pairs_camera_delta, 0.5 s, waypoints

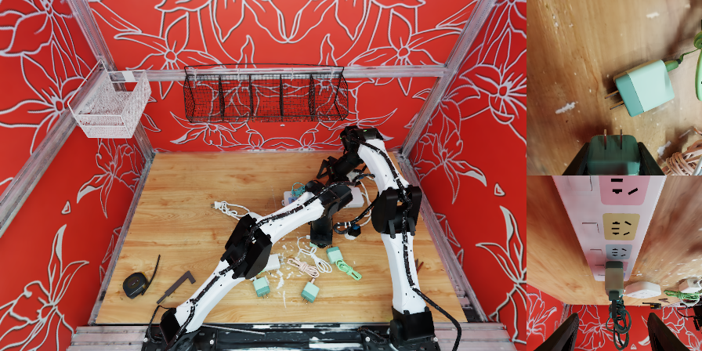R 213 29 970, -55 57 61, 8 76 -65, 66. L 195 215 899, 16 66 74, -16 75 -64, 41. Camera 880, -1 -65 -76

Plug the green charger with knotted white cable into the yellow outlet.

R: position x=-5 y=+6 z=-66 rotation rx=+16.4 ry=-14.8 rz=-20.1 grip=+1 | L: position x=-60 y=-17 z=-32 rotation rx=-16.6 ry=-26.2 rz=-30.6 grip=-41
